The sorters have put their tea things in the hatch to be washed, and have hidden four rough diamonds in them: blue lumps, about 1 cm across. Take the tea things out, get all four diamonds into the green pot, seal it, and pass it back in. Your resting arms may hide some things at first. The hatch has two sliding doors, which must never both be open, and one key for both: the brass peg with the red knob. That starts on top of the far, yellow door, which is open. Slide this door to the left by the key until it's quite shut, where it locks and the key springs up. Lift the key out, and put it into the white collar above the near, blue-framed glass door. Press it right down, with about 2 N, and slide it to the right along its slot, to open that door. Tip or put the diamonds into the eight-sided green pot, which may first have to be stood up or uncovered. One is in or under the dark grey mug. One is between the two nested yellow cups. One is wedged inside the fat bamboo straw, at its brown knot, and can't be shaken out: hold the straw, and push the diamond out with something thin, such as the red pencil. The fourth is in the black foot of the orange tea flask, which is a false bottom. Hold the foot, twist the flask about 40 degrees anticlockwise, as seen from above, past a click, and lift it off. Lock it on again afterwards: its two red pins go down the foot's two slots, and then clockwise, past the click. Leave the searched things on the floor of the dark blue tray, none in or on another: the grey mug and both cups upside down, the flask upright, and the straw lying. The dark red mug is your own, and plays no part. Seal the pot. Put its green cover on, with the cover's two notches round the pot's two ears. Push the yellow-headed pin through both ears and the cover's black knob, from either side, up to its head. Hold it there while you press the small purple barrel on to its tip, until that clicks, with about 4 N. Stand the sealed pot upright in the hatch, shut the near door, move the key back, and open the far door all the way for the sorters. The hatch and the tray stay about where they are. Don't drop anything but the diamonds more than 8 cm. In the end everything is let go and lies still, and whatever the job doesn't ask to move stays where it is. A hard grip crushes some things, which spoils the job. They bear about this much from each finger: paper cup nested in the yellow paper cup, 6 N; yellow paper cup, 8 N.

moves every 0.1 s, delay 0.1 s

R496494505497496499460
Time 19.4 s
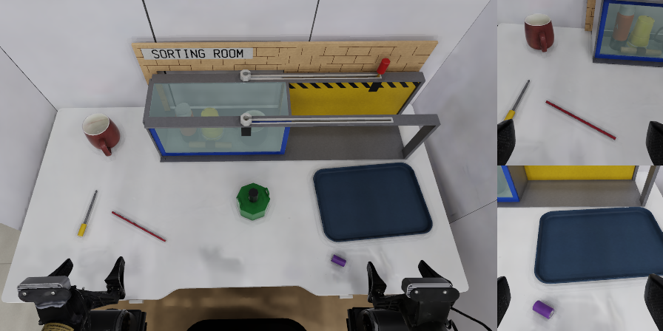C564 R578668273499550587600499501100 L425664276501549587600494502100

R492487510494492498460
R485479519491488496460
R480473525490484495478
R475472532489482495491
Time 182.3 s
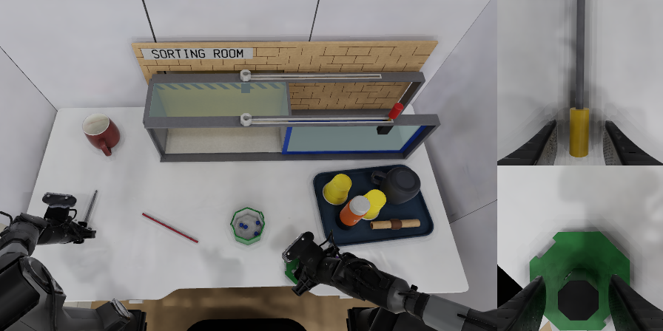C564 R536708279476594523571501570046 L389715305502596526599500489034

R500499502500500500468 L500500501500500500472
R500498503500500500468 L499500503500501500472
R500498503500500500481 L499500503500501500485
R499498501500499500491 L499500502500500500494
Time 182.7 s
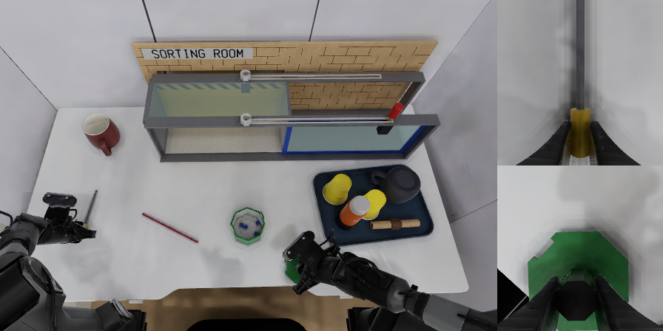C564 R537708279476594523572501570024 L389715305503596526599500489013

R498498500500499500491 L499500502500500500494
R498498500500499500491 L499500502500500500494
R498491500 L499492502
R498484499 L499485502
R492468502500497500490 L514476506500506500490
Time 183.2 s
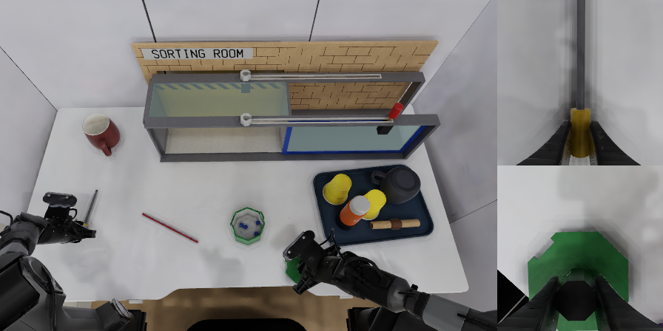C564 R537708279477595523571500570024 L388715305503596526599500489013

R486455505500495501490 L530468509501511500490
R473448514500489501490 L551469511501519500490
R465447519500484501490 L564474511501523500490
R456452526500482500490 L571479505501526500490
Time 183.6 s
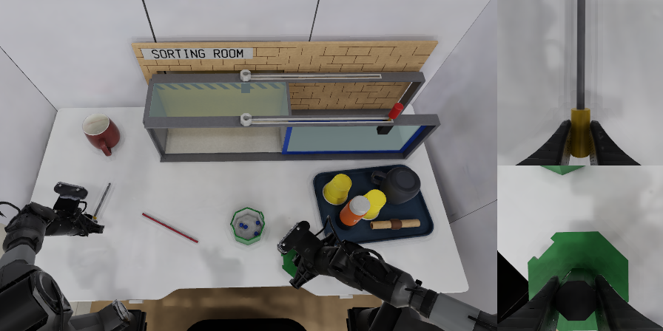C564 R532695283476595521566500575024 L400707309507596526597500474013

R453459529500482500490 L574482498501526500490
R450467533500483501490 L573485488500527500490
R449472535500484502490 L571486481500527500490
R450480536500485502490 L565486473500527500490
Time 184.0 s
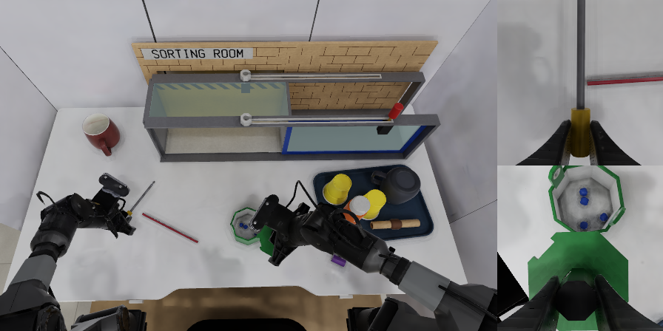C564 R516683294473595516550500586024 L425702309516596524583500445014

R451486535500486502490 L561487467500526500490
R467500523500490502490 L555488461500526500490
R482511510500494502490 L550488457501526501490
R493515502 L542493456501525501490
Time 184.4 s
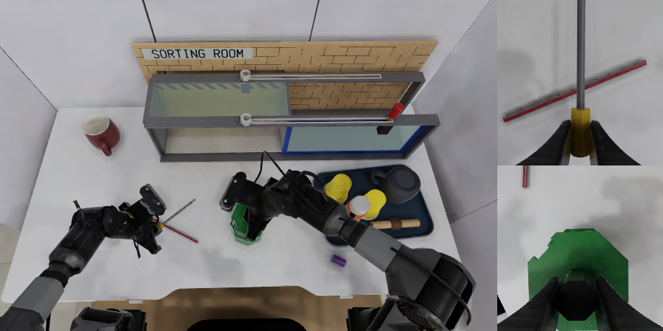C564 R503681304470595512538500593024 L446698299524595519561500421014

R496513501 L535498456501523500490
R497507500 L519506470501514500490
R498502500 L507512485501506501490
R498498500 L500509497
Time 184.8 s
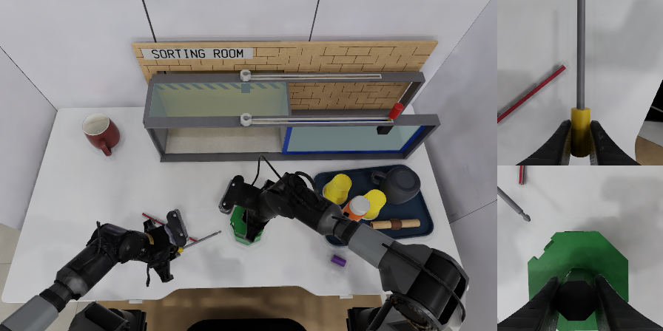C564 R502686305470595511536500593024 L457698286528595511540499409014

R498497500 L499503502
R498498499 L498501502
R498498499 L498500502
R498498499 L498500502
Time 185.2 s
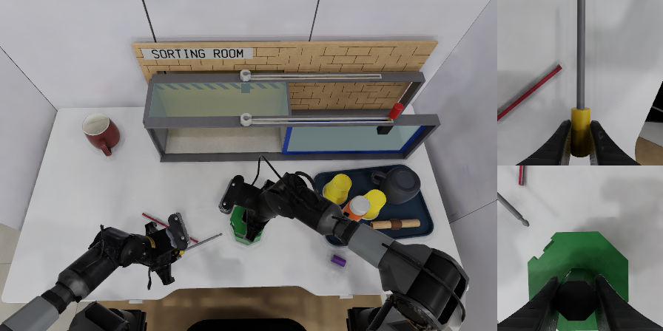C564 R502686305469595511536501593024 L458700285528595512540500408014

R499497499 L498500501
R499497500 L498500501
R500498500
R500498500
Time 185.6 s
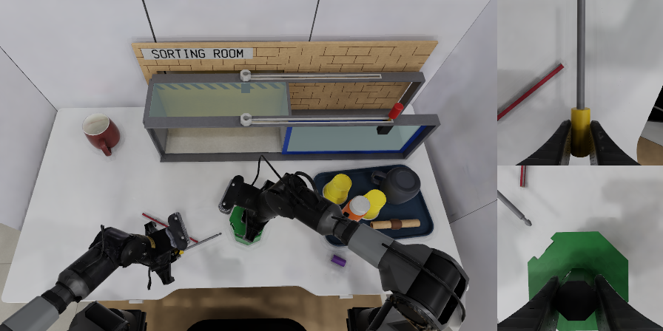C564 R502686305469594511537501593024 L457700286527595513540500409014

R500498500
hold
hold
hold
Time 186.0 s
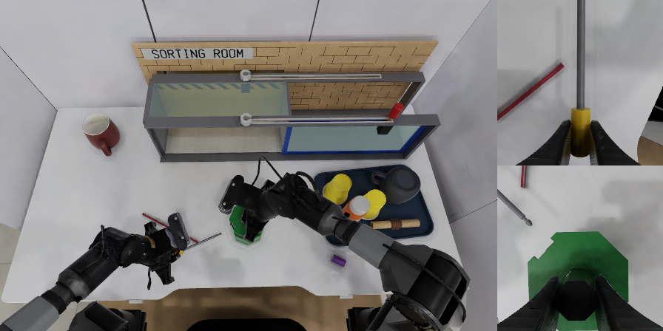C564 R502686305469594511536501593024 L457700286527595513540501409014

hold
R500501501
R500503502500501500490
R500506502
R500509502
R500509501
R500510501
R500511500
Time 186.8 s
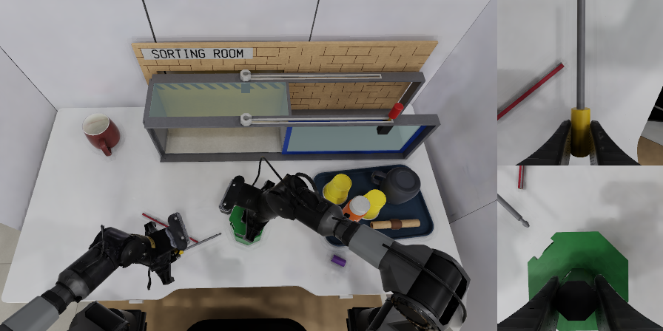C564 R501687305468594512537500593024 L457700286527595513540501409014

R500511500
R500512500
R500514500
R500515500
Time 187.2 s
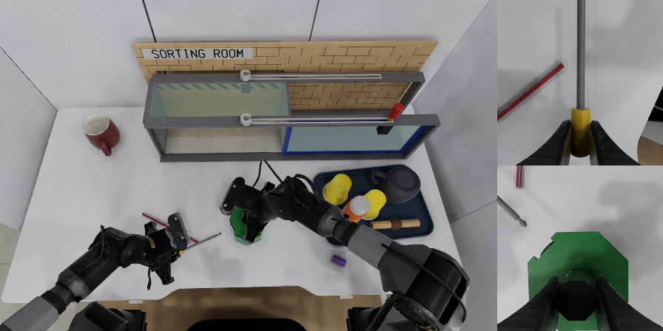C564 R502689305468594513537500593024 L457700286527595513540501409014

R500514500
R500513501
R500513501
R500514500
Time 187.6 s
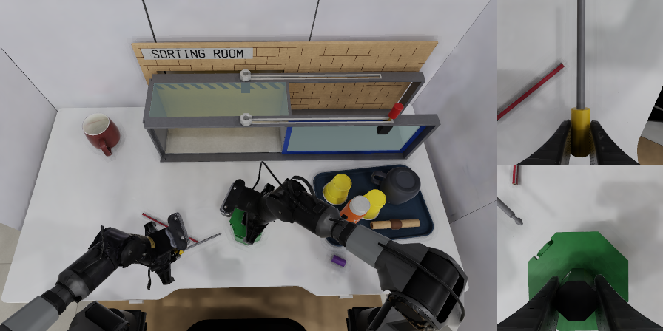C564 R502691305468594513537500593024 L457700286527595513541501409014

R500513500
R500514500
R500514500
R500515500
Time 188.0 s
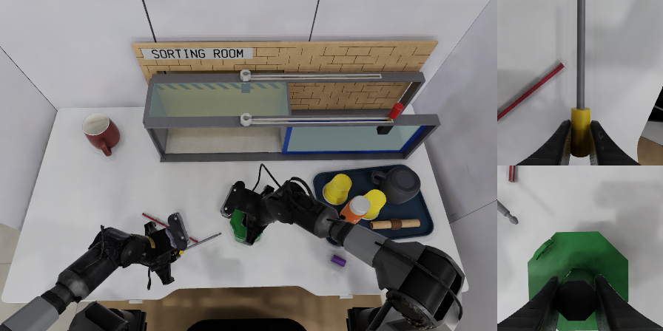C564 R502694305468594513537500593024 L457700286527595513541501409014

R500514500
R500510500
R500507500
R500506500
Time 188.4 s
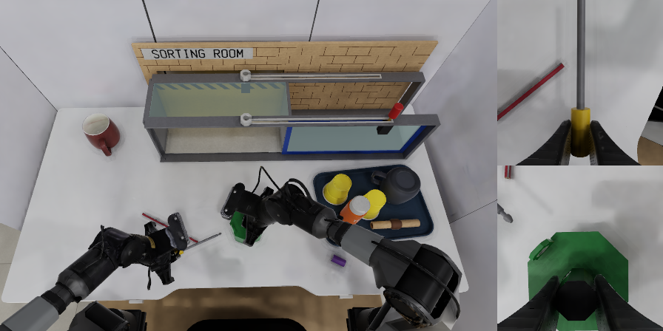C564 R501696305468594513537500593024 L457700286527595513541501409014

R500506500
R500506500
R500505500
R500503499
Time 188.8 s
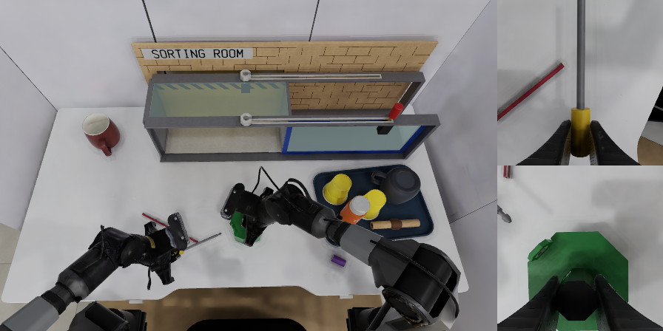C564 R501697305468594512537501593024 L457700286527595513541501409014

R501503500
R500503500
R500503500
R500500500
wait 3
R500499500500500500522 L499498500
R500497500500500500522 L498495499
R500496500500500500515 L498496499
R500494500 L498497499
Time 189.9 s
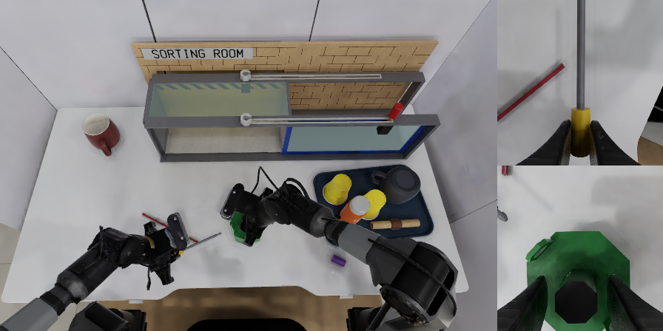C564 R501698305469594511537501593044 L457699286527595513541501409014

R500483500 L501498501
R500472500 L504498502
R507458499 L506498503
R515448498502501499500 L508498505
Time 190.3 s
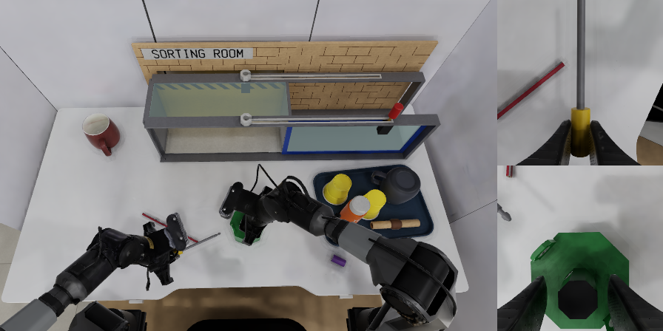C564 R501695305469595510537502593044 L457699285527595513541501409014

R541466495502503495500 L509498506500501499490
R563488491502505491500 L510498506
R578508485501506487500 L510499506
R582517480500505485500 L511499506
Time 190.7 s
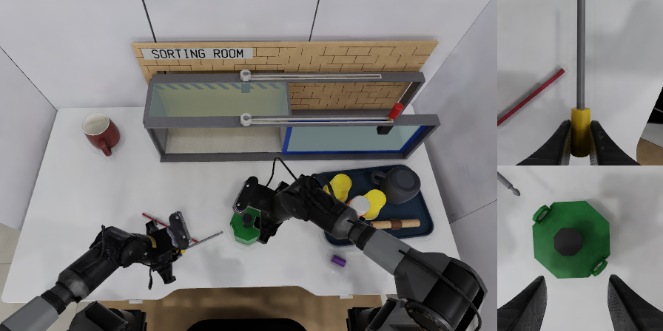C564 R510686304472595512539500592044 L458699286528595514540501409014

R580520475500504486500 L509499505
R579520472500504486500 L506498504
R576522467499503487500 L504498504
R574523464498503487500 L503499504
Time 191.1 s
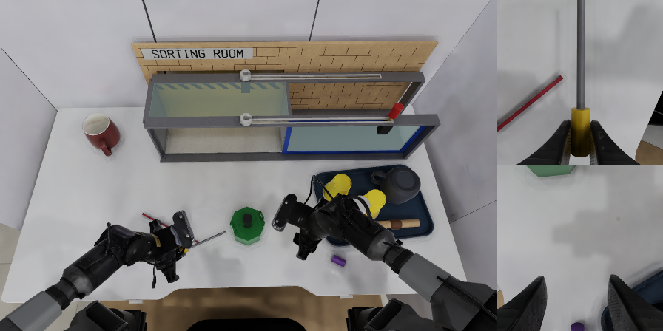C564 R538694294490599510545495589044 L460699287528595513540501408014

R563522465498502488500 L503499503
R553519468498502489500 L503499503
R533511480500501493500 L503499503
R518504490501500496500 L502499502
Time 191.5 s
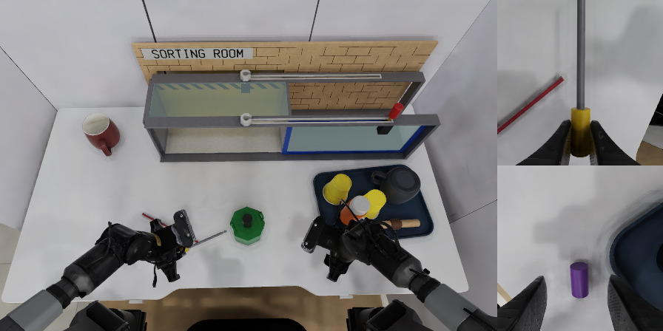C564 R557701284501600507548493588044 L461699287528595513540501408014

R508499496
R506498498
R505498498
R505499498
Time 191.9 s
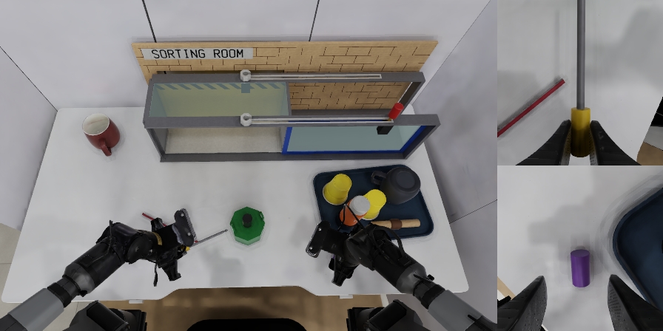C564 R559702282503600507548492588044 L461699287528595513540501408014

R504499499
R503500499
hold
hold
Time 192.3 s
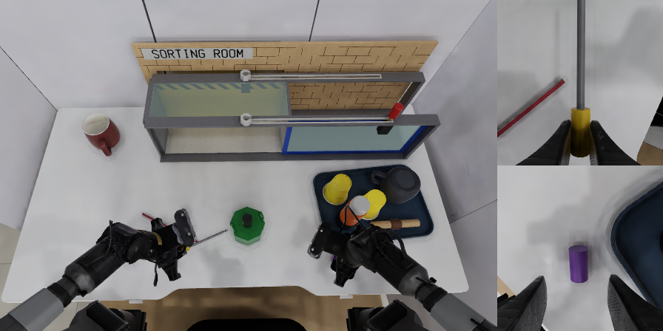C564 R560702282504600508547491588044 L461699287528595513540501408014

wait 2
R501506501500500500492
R501513501500500500492
R502522502500500500495
R501529504
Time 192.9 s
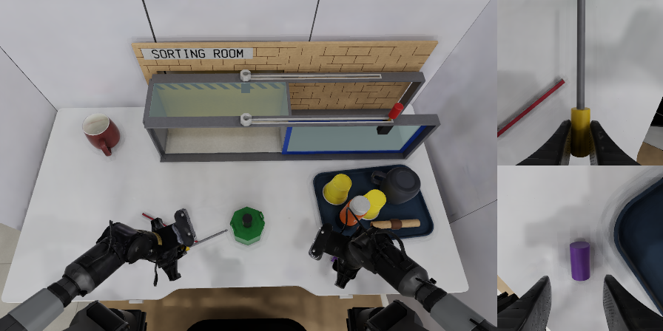C564 R561704281505600507548491588037 L461699287528595513540501408014

R500529505
R500526506
R499519505
R498515504
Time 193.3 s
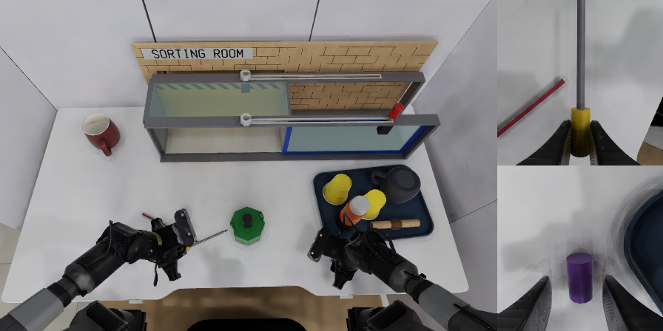C564 R562712282505600507548491587037 L461699287528595513540501408014

R498509503
R498505503
R499503502
R499502502
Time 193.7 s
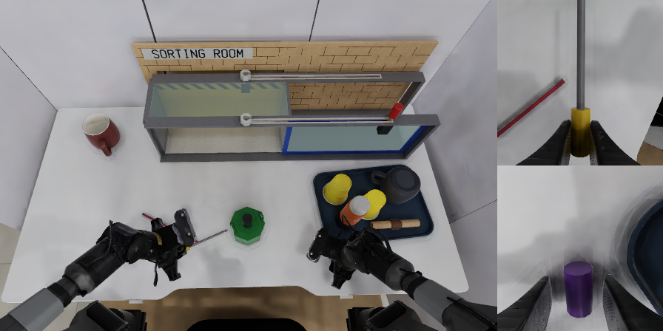C564 R562715282504600508547491588037 L461699287528595513540501408014

R499502502
R498502502
R499502502
R499501501
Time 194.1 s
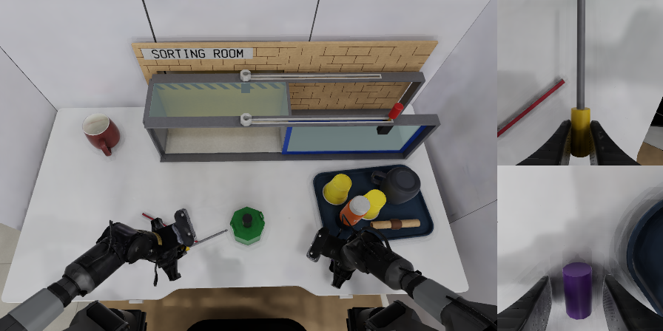C564 R562715282504600508548491587037 L461699287528595513540501408014

hold
R497500503500500501472
R494500504500500501472
R495500504500500500485
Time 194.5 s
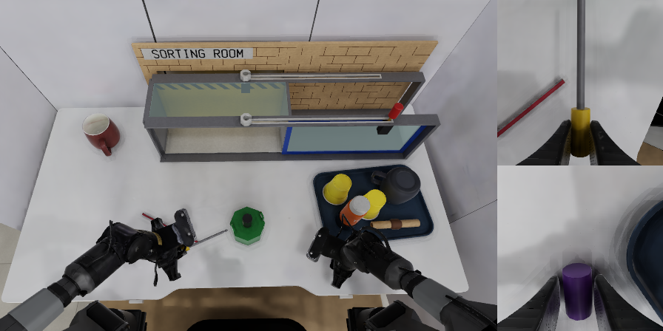C564 R562715282504600508548491587022 L461699287528595513540501408014

R496499503500500500491
R496499503500500501491
R497499502500500501491
R497488502
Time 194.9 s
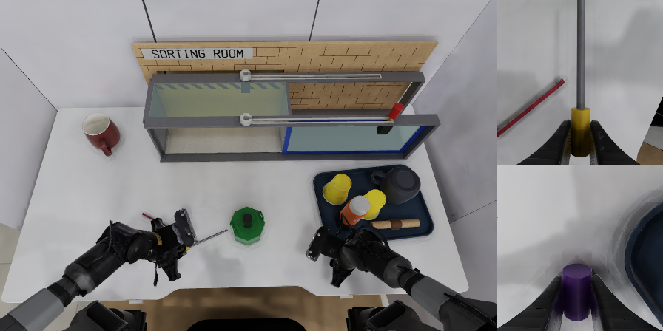C564 R562715283505600507548491587019 L461699287528595513540501408014

R497478501
R490470499502507506490
R482467495504513512490
R469478496506523520490
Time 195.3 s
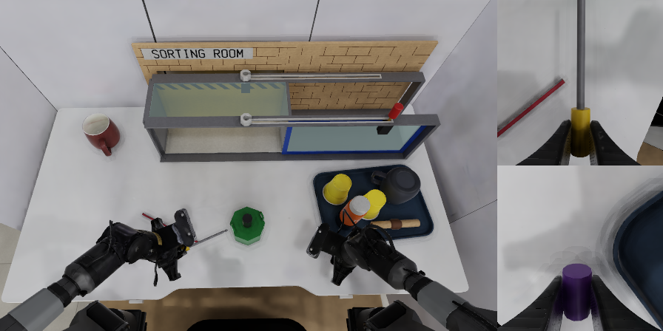C564 R561710283502600509550491586019 L461699287528595513540501408014

R460490499506530526490
R454497507505534529490
R452498512504536530490
R453495518503537530490
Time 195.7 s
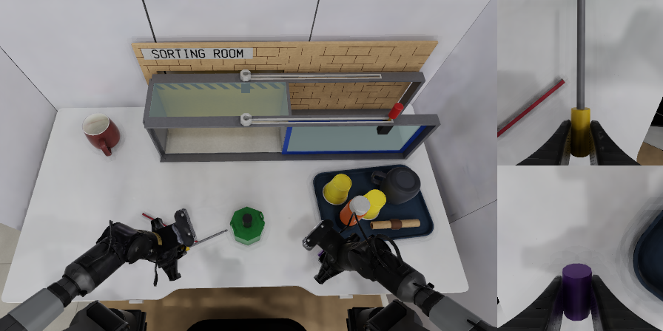C564 R551707283485598516572499570019 L461699287528595513540501408014

R455494521501537530490
R459493523499537530490
R463492524499537529490
R468491526498537529490
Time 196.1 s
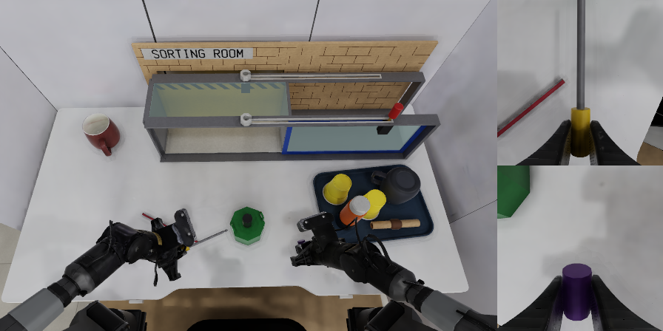C564 R535705291463587532591527532018 L461699287528595513540501408014

R472491527497538529490
R477491528497537529490
R481490529497537529490
R486490530498537529490
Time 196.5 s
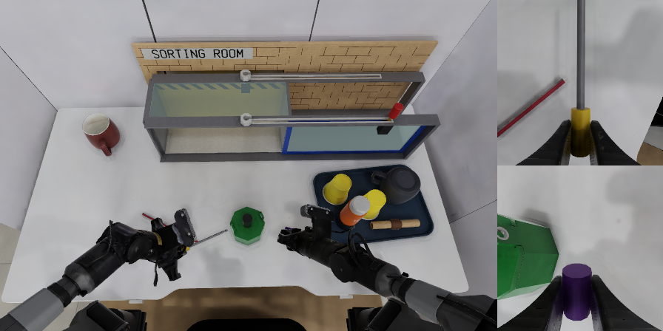C564 R526703300455576547584554494018 L461699287528595513540501408014

R490490529498537529490
R496489528499537529490
R501489528500537530490
R499491523502534528490
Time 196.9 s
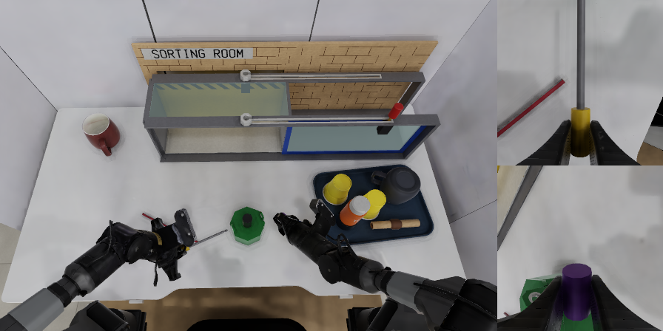C564 R523701308456565562560573467018 L461699287528595513540501408014

R496492518503532527490
R491496508502521518490
R487497501502512510490
R488496499502505505490
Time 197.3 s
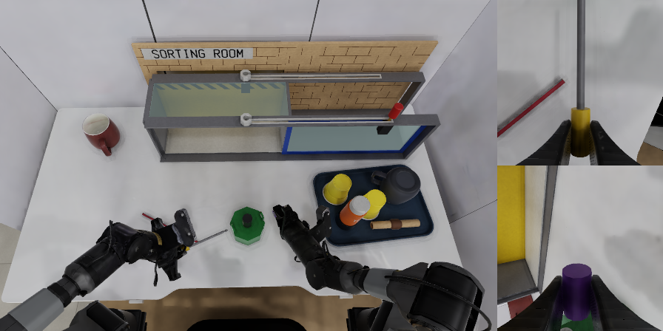C564 R522701314465553577524585453018 L461699287528595513540501408014

R492495500501502503490
R496494502
R497494502
R497494502
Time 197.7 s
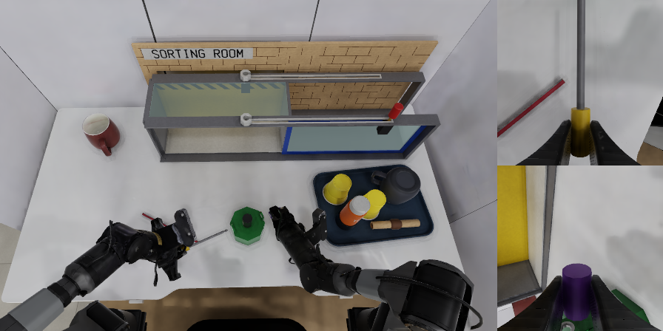C564 R519701313466551579521586453018 L461699287528595513540501408014

R497495502
R498495501
R498497500
R499497500
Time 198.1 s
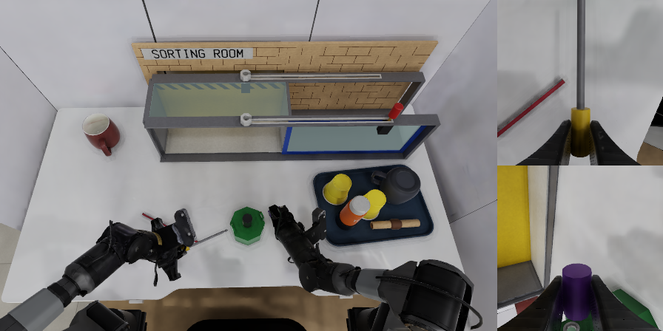C564 R519700313466551579519586453018 L461699287528595513540501408014

R499498500
hold
hold
hold
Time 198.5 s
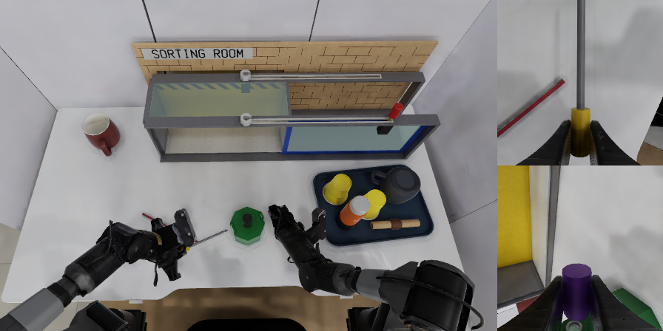C564 R519700313466550579519586453018 L461699287528595513540501408014

R497499499 L503499500499499501490
R494499498501500499490 L505499501499499502490
R492499498 L506499502
R492500498501500498490 L505500502
R496501500 L503501500
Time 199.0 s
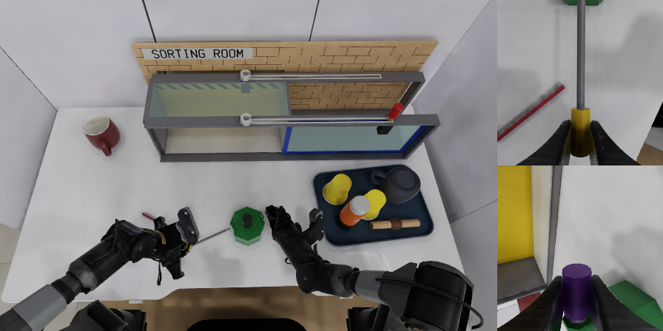C564 R516699313465550579519587454018 L463698288527595513541501409014

R496502500 L503501500
R495502500 L505500501
R496502500 L507500503
R499503501 L507500504
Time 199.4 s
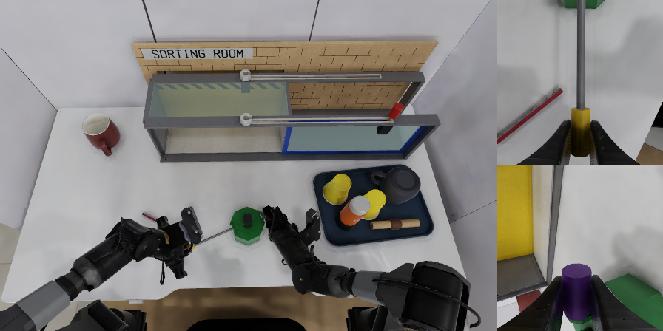C564 R515699312465550579520587454018 L464699288526596512541500409014

R499503500 L506499504
R499503500 L507499504
R499502500 L508499505
R500503500 L509499505
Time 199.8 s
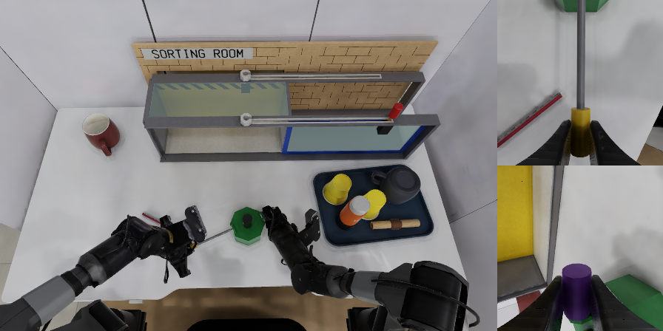C564 R514699312466550580520587454018 L466699289525596511541500409014

R500502501 L509499505
L509500505
L508499506
L508499506
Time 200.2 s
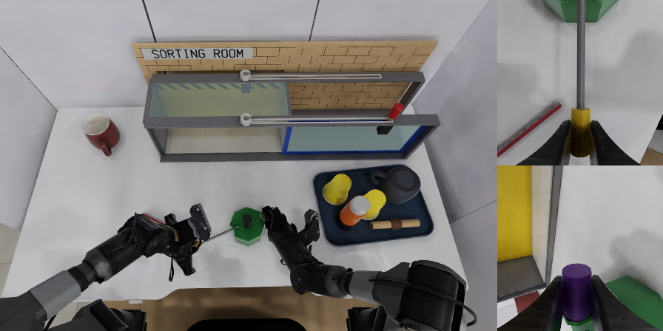C564 R514699312466550580521587454018 L468699290526596511541500409014

L508499506
L509499505
L509499505
L509499505
